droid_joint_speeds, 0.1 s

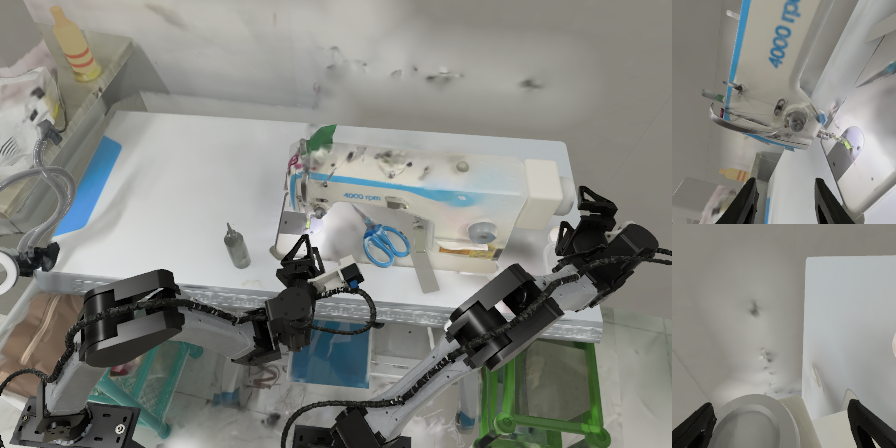R joints -53 139 104 14 -55 76, 479 -658 111, 98 7 -20, -20 5 -98, 93. L joints -66 127 66 60 -66 67, 338 -137 108, 100 0 -1, -1 -36 -93, 42. Camera -164 -241 931, 56 6 -83, 10 -99 0

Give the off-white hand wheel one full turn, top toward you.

[0.06, 0.09, 0.79, -1.46, 0.34, -0.55, 0.00, 0.00, 0.00, 0.00, 0.00, 0.00, 0.00, 0.55]
